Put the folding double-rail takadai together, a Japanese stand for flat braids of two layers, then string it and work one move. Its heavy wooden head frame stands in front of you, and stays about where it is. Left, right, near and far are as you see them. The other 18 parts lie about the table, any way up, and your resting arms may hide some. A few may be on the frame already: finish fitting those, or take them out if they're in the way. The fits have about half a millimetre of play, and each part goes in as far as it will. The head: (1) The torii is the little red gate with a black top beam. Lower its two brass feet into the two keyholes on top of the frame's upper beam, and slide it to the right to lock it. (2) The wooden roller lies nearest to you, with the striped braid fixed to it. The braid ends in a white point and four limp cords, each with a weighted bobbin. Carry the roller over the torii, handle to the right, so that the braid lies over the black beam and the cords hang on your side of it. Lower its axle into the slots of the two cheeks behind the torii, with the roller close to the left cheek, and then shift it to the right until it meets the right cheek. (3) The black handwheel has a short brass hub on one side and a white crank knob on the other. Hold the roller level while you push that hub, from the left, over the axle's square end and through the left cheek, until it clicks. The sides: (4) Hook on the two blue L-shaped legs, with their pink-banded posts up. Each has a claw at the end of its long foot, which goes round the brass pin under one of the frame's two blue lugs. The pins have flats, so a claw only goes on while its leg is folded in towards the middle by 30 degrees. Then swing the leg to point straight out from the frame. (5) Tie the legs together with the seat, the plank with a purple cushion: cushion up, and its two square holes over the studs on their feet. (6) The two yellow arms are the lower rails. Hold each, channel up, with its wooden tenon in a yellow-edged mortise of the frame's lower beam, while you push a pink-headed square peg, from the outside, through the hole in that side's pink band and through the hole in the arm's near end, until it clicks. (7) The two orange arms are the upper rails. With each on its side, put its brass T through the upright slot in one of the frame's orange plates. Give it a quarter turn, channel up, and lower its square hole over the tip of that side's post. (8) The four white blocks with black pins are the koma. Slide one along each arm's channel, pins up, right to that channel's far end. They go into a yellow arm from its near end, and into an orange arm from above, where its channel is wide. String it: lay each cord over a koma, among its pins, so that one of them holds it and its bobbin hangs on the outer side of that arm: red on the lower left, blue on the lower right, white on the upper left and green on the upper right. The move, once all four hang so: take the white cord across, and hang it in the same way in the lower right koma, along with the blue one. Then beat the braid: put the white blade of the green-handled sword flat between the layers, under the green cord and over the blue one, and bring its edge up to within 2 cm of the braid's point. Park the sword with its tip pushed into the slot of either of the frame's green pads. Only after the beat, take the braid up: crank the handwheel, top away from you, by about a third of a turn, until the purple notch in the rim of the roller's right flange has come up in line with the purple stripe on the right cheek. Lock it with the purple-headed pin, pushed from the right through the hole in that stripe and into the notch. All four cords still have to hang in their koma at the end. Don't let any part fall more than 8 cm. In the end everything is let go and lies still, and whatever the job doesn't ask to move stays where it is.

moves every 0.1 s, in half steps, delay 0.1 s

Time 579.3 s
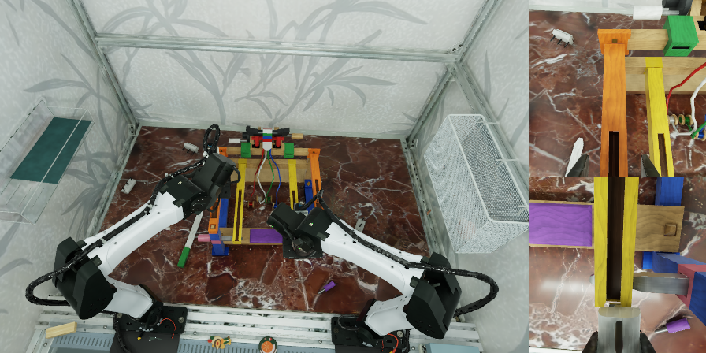C555 R525712335501597523600499501026 L465689381501569572600498500036

R496498530506504503500
R496498530508504503500
R496498530510504501500
R496498530510504501500
